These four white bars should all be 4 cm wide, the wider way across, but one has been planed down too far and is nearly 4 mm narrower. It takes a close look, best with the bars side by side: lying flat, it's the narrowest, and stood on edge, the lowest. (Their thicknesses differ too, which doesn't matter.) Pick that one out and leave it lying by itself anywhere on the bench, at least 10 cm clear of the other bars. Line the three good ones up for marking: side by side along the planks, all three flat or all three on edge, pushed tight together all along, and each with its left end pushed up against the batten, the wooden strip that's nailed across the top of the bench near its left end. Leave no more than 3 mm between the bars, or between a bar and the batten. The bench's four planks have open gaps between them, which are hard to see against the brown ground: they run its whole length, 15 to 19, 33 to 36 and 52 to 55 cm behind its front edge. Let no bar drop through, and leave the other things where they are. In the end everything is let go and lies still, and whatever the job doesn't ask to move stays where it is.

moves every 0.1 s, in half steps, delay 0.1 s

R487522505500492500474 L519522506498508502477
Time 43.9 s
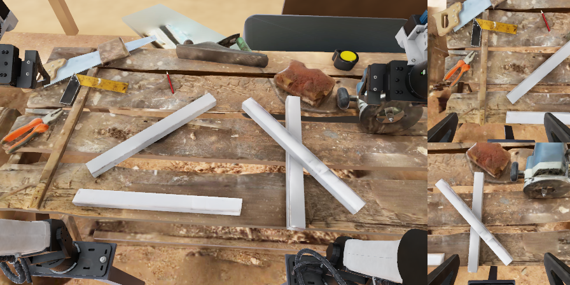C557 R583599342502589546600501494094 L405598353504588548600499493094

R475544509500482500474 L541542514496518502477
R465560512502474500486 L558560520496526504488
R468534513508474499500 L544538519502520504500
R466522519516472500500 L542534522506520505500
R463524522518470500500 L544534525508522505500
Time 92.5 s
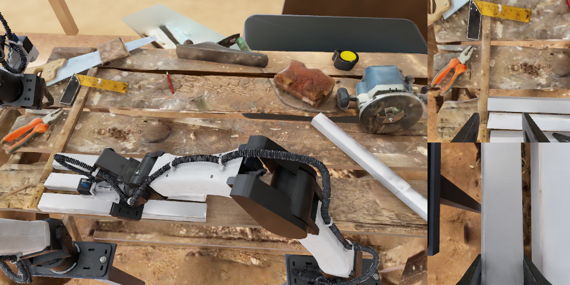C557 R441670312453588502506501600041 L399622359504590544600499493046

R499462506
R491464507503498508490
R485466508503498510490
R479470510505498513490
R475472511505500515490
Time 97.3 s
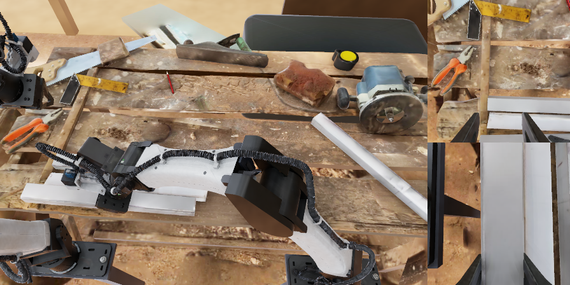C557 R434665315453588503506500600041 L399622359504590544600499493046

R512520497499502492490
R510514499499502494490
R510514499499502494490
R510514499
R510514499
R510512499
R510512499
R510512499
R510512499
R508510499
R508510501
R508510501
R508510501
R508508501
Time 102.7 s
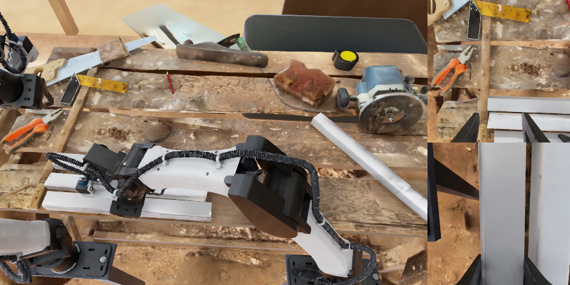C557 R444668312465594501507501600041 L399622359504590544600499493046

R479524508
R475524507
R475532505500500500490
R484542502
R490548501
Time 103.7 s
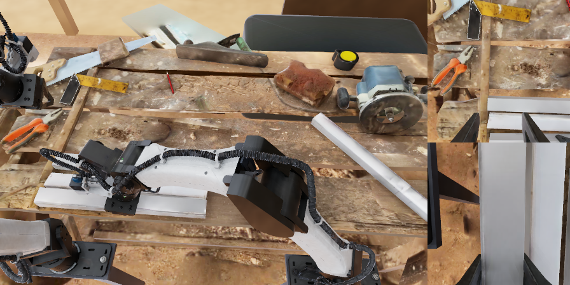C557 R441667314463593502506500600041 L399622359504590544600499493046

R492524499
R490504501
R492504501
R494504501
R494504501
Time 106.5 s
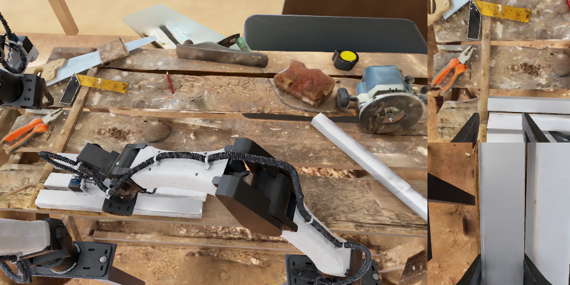C557 R438670315463593502506500600041 L399622359504590544600499493046

R494504495
R494504495
R494504495
R494506495
R494504495
R494506495
R494506495
R494504495
R494504495
R494504495
R494504495
R496504496500500496514 L524518497488500501540
R501502494500500496506 L547538493476500501540
R503500494498500496505 L555548490470500501529
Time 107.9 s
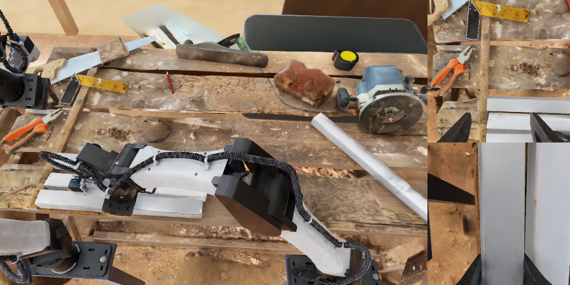C557 R437670315462593502506500600045 L401622359504590543600499492075

R515470494499502494500 L550556485464494502508
R523438492497504492500 L542556482461490506505
R527412493497506490500 L546554481459490506500
R559410496497516490500 L548554481459490508500
R595420500497524486500 L546552479459490508500
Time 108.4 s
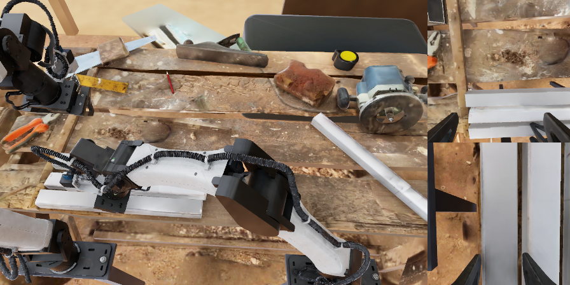C557 R433665316458591503507500600046 L415632358506597524599497488093

R624432503496528483500 L545550477461490508500
R630432510497530486500 L545550477459490508500
R631436518499534490500 L545550477459492508500
R630444522501534492500 L547550477459492510500
R595454514501526494500 L529536475467492509500
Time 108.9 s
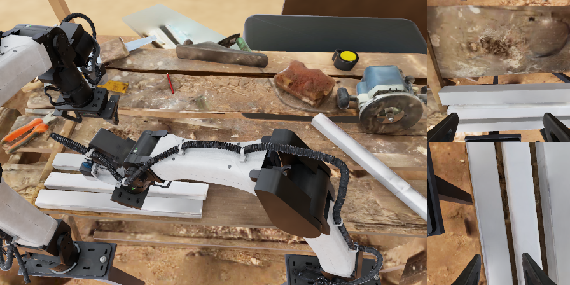C557 R450658317462592508521501598046 L427642358504600503599496489093

R589454515500526496500 L529534473467494509500
R591454516502528496500 L533536471465494508500
R615456514501530494500 L545546471459496508500
R593454512503524494500 L531540469465496508500
R591450514502526496500 L528542467465494506500
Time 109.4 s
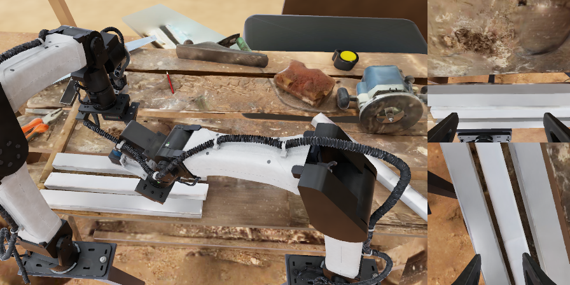C557 R464654320464592513535500594046 L435650357500599487599498490093

R597456512502526496500 L532544467465494504500
R619462513501530494500 L542556466461494504500
R598464508501524494500 L534546465466496502500
R594460508501526494500 L518524466474494501500
R600466504501526494500 L503502472482494502500
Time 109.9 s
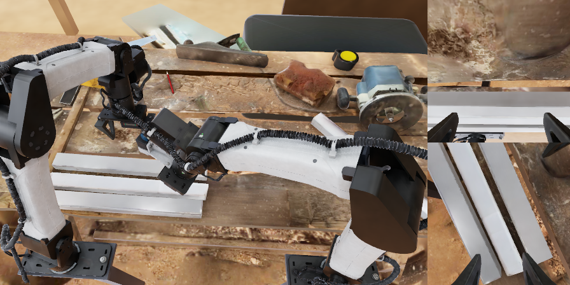C557 R476649325464591520548500588046 L442659355498597474600499490093

R622470507499530492500 L499496476484494502500
R604472505499524492500 L497498476484496502500
R602468503499524492500 L497500472484496502500
R609476495497526490500 L495502473484498502500
R629478495495530487500 L496502479488498503500
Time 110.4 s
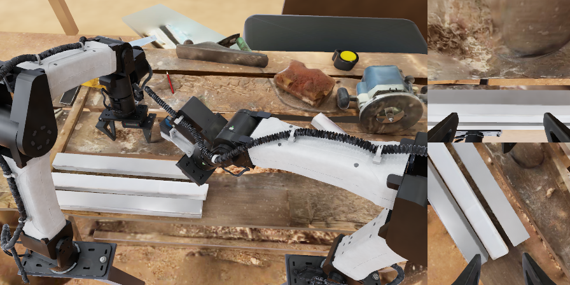C557 R488644329464589527559500581046 L443659354499596472600499492093

R609480491494524485500 L497502486492500503500
R610482487494524485500 L497500494
R616486484492524485500
R636486486492530485500
R615486482492524485500
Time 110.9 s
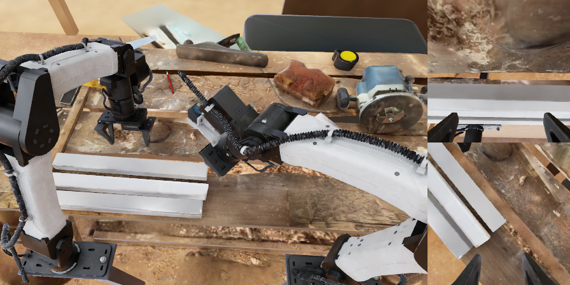C557 R499640333466588532569500573046 L442659352498594467600500493093

R609488477492522485500
R613492478490522485500
R631492480487528487500
R607492473489520487500
R602492466487518487500
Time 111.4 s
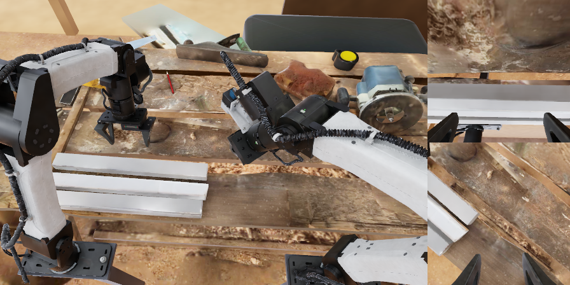C557 R515636338471587539580500560046 L442659352498594467600500493093

R604496465485518486500
R620494468485522486500
R597498462485516488500
R589496455485512490500
R593498457485514490500
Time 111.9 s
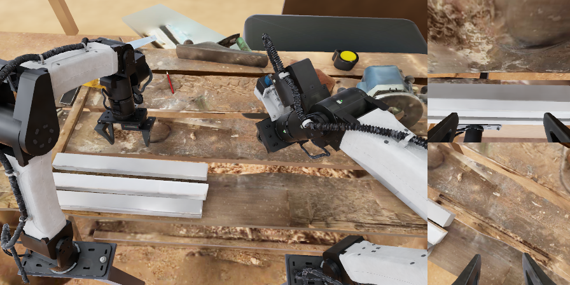C557 R532632343479587545589498545046 L442659352498594467600500493093

R609492461485520492500
R581496456485512494500
R573492453484510496500
R575488456484512496500
R591480461486518499500
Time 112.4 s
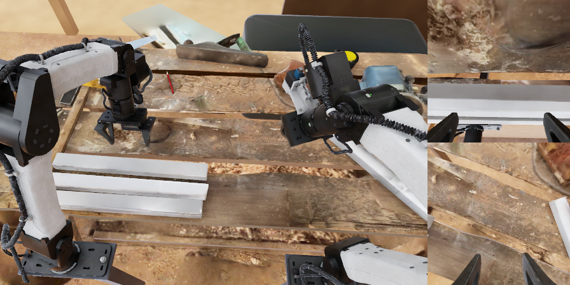C557 R547631346487587547595497532046 L442659352498594467600500493093

R594472464490520499500
R588466465492518501500
R582466464492516501500
R580468466490516501500
R576470468488516503500
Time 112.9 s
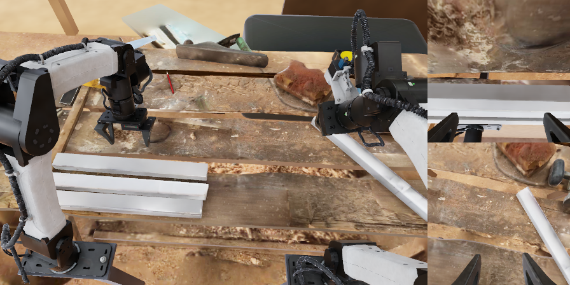C557 R568626349496587550599497513046 L442659352498594467600500493093

R568480469485514505500
R542492464483508504500
R530494461483504506500
R522494460485502506500
R526490463485504506500
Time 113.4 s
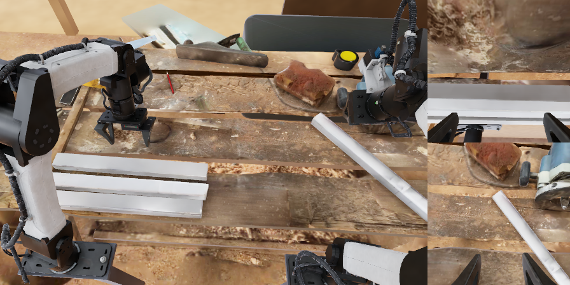C557 R582622351502586551600497501046 L442659352498594467600500493093

R518492464485502506500
R508494463485500506500
R502496460485500506500
R500498460485500506500
R500496460485500506500
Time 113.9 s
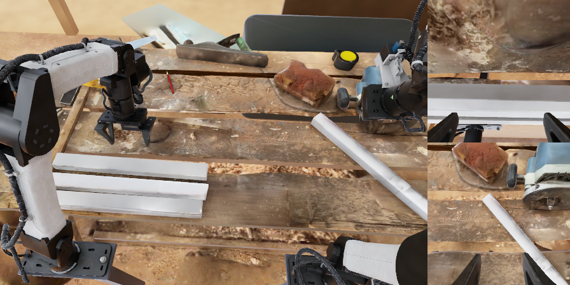C557 R589621352505586551600497496046 L442659352498594467600500493093

R500496462485500506500
R500496460485500508500
R492498459485498508500
R486500458485498508500
R480502458485496506500
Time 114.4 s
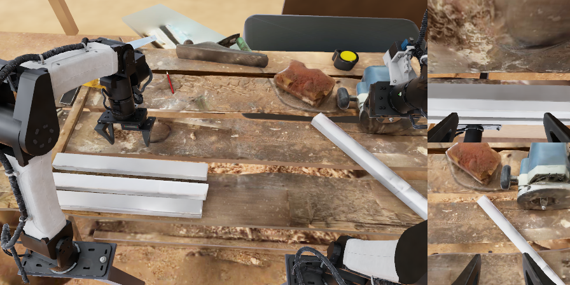C557 R592620353506586551600497494046 L442659352498594467600499493093

R480502458485496506500
R480502458487496507500
R480502458487496507500
R482500460487496507500
R484500462489498507500
R487498468491500505500
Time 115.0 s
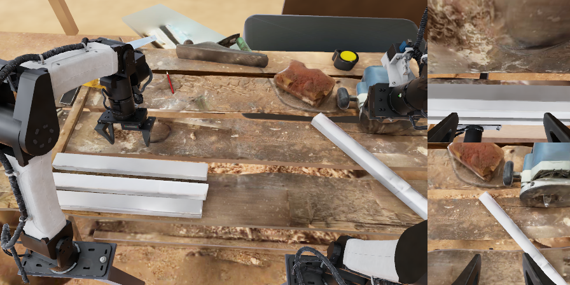C557 R591620351504587549600498495046 L442659352498594467600499493093

R491500473492500503500
R494500481
R497502490
hold
hold
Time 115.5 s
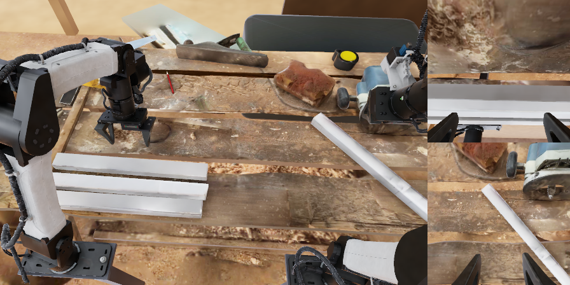C557 R590620347502589545600500496046 L442659352498594467600499493093

hold
hold
L500530496486500501500
L501560492474498501500
L499572490468500501500
L498570484466500500500
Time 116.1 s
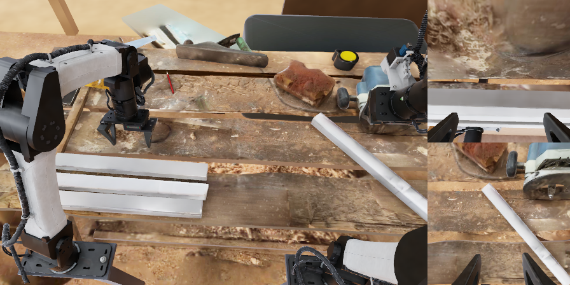C557 R590620347502589545600500496046 L442664352496592462600501493093

L497540470478500498500
L496516457486498495500
L494506445490498495500
L492500443492498495500
L496490457499496494500
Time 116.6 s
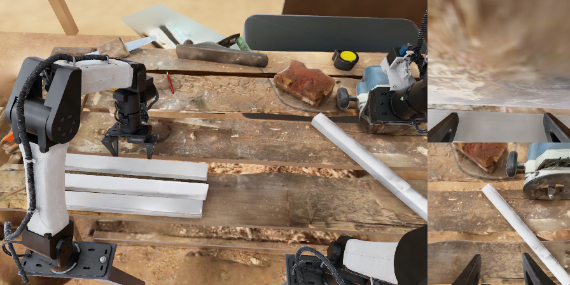C557 R590620347502589545600500496046 L441673347494587451600502492093

L498488462499496494500
L498490462497496494500
L498490460494496495500
L498490458492496495500
L498490458492498497500
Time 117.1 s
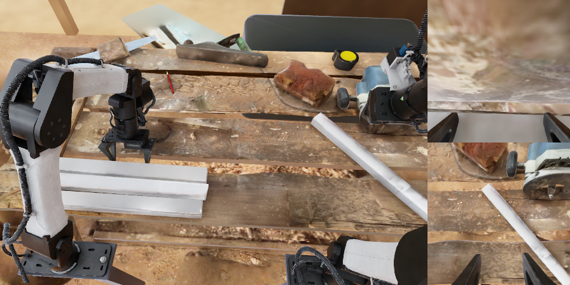C557 R590620347502589545600500496046 L440673344495589454600501492093

L499490456492498497500
L498490458490498497500
L498488460488496499500
L498488462488496499500
L498488460486496499500
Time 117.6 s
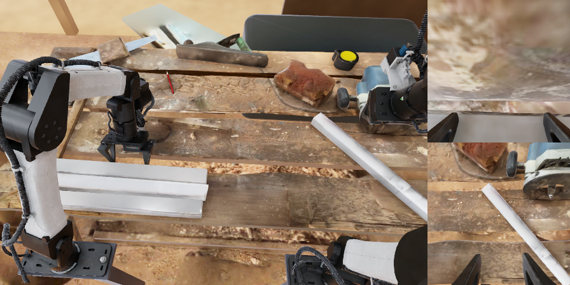C557 R590620347502589545600500496046 L440674343496590456600500492093

L498488460486498499500
L498486462486498499500
L498488464486498499500
L497490468488498501500
L499490474490498501500
L498490484492500501500
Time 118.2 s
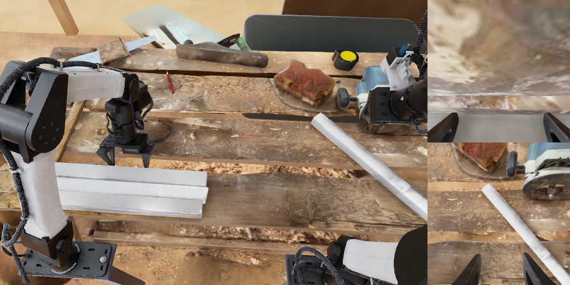C557 R590620347502589545600500496046 L440673340498589454600499493093

L497490486494500501500
L497492488494500501500
L497494492
L499494494
L498496498
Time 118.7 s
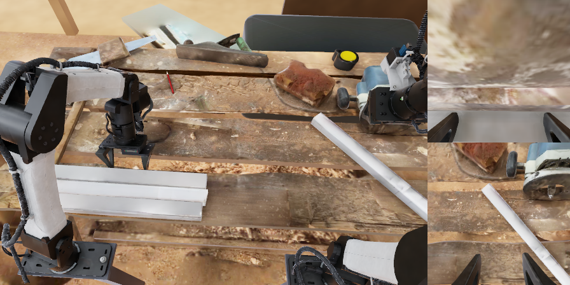C557 R590620347502589545600500496046 L440672339498588452600499493093

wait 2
L500500504
L500502504
L500502504
L500500504
L500500504
L500500504
L500502504
L500498518
L503496532
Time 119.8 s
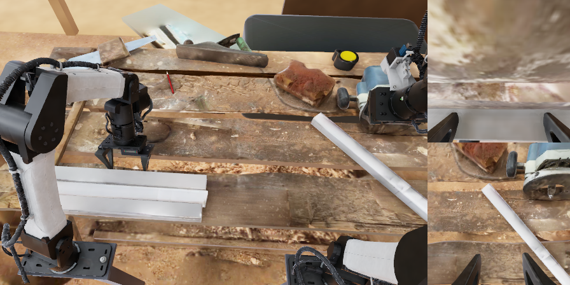C557 R590620347502589545600500496046 L440672338497587450600499493093

L504470543510500499500
L503452551522500498500
L480434540534500498500
L459414530549500497500
L433426523555500498500
